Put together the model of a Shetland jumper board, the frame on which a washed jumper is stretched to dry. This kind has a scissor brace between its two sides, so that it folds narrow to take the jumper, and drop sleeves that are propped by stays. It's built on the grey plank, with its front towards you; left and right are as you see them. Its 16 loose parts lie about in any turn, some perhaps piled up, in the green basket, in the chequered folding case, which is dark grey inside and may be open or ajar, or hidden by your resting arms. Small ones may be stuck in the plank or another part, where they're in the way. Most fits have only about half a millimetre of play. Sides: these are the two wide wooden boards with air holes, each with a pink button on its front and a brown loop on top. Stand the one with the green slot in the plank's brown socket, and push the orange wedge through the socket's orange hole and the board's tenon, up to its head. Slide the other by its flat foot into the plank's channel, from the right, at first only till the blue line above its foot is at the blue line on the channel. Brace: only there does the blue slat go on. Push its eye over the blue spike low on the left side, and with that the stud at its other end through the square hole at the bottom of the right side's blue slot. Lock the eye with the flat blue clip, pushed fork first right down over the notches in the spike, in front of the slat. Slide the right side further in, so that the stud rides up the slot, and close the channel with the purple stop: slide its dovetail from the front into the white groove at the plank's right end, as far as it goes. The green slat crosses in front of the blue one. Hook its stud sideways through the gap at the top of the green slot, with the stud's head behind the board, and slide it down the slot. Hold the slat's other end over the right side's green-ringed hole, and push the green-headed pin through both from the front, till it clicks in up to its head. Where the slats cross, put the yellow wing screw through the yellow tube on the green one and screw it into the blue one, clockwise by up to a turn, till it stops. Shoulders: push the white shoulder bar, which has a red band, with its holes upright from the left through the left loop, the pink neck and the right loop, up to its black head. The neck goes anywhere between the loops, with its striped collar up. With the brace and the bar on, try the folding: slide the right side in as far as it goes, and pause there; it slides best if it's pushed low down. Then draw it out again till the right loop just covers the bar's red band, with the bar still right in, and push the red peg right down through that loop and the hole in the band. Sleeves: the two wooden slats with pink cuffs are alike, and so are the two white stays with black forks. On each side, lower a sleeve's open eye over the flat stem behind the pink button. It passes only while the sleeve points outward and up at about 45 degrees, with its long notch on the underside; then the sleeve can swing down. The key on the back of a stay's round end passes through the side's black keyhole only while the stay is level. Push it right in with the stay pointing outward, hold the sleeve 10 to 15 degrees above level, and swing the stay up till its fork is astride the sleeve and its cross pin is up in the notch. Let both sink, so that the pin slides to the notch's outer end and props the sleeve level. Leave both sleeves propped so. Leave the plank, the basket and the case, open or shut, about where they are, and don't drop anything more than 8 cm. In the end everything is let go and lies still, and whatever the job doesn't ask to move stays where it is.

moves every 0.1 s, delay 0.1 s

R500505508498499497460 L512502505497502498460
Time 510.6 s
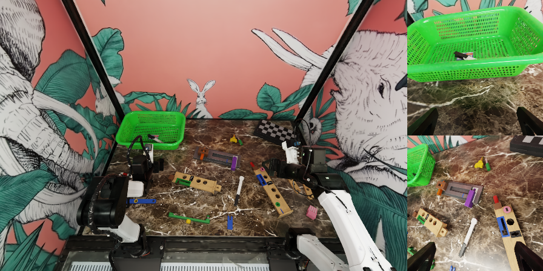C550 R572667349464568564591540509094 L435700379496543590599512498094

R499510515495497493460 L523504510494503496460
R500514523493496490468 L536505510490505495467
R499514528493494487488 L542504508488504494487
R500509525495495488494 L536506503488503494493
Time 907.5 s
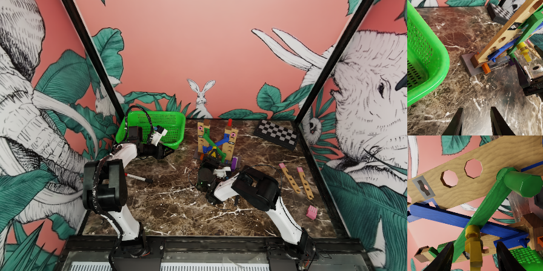C550 R513687380528501596473596507051 L461686379575554538564456436032

R498497499481501430500
R498498499479501425500
R497498498478501422500
R497498498478500421500
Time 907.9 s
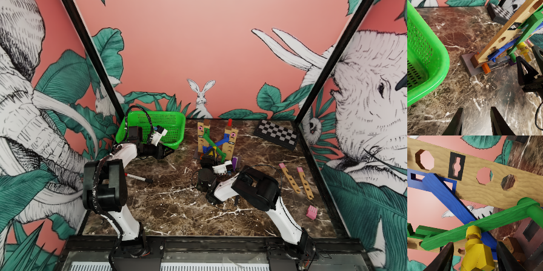C550 R513687380529500596530595491051 L461686379575554538564456436032

R496498498478500420500
R496498498478500420500
R495498498478500420500
R495498498478500421500
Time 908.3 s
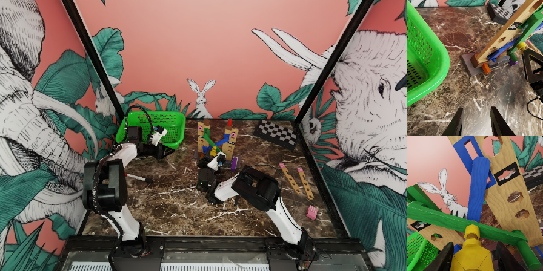C550 R514687380530499595585545474051 L461686379575554538564456436032

R495498497478500421500
R495498497478500421500
R495498497478500421500
R494498497478500421500
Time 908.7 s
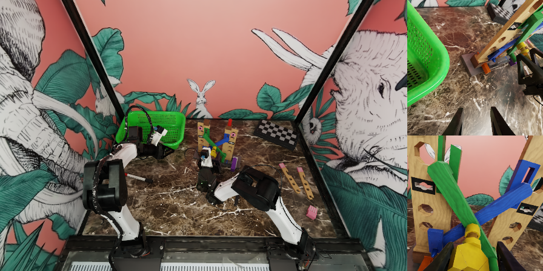C550 R514687380530498595590469471051 L461686379575554538564456436032

R494498496479500421500
R494498496485499443500
R494498497491499465500
R495499497496498483494
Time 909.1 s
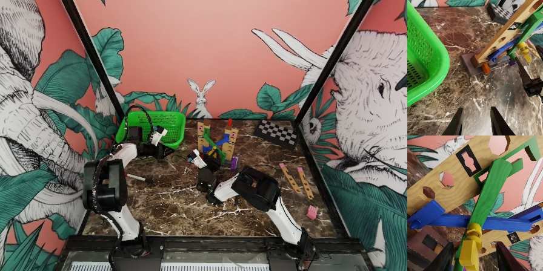C550 R514686380529497596545412484051 L461686379575554538564456436032

R495499497499498492494
R495498497500498497488
R495498498501498500488
R495499498501498501488
